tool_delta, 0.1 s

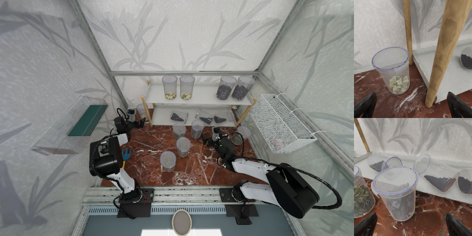R 225 656 404, -29 22 93, 96 2 29, 93. L -294 635 539, 32 24 92, 94 2 -34, 93. Camera 802, 0 77 64, 100 0 0

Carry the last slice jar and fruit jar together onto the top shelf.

R488486497509506497501 L477482507498500502501
